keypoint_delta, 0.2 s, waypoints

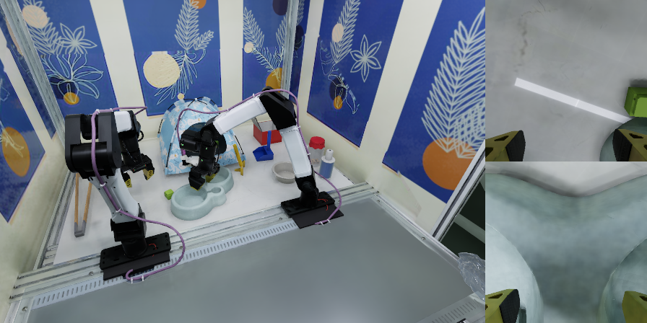R -156 625 790, -20 98 2, 47 8 88, 64. L -375 561 728, -5 100 7, 73 -1 68, 56. Camera 670, 0 55 84, 100 0 0

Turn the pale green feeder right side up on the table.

R512512500515510507520496516 L500500500497500499503500505
